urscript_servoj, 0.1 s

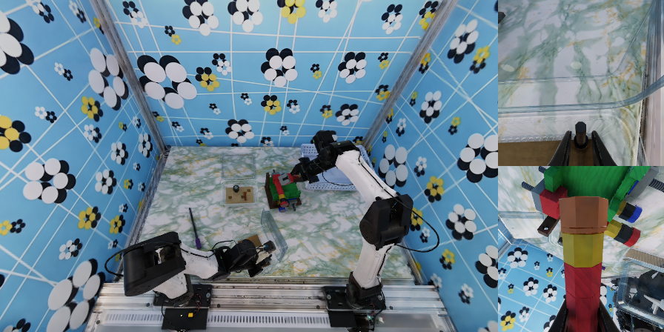R joints 14 110 104 -69 -40 80, 377 -98 214, 6 66 -74, -86 -35 -38, 26. L joints -67 83 16 30 2 2, 127 0 35, 28 -74 -61, -93 -36 0, 17. Camera -124 65 896, 64 1 -77, 1 -100 0
servoj([0.2484, 1.9148, 1.8196, -1.2002, -0.6920, 1.4021]) # right
rq_move(185) # right
servoj([-1.1640, 1.4449, 0.2743, 0.5195, 0.0420, 0.0361]) # left
rq_move(209) # left

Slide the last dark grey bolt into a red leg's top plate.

rq_move(255) # right
servoj([-1.1675, 1.4449, 0.2833, 0.5200, 0.0368, 0.0371]) # left
rq_move(255) # left
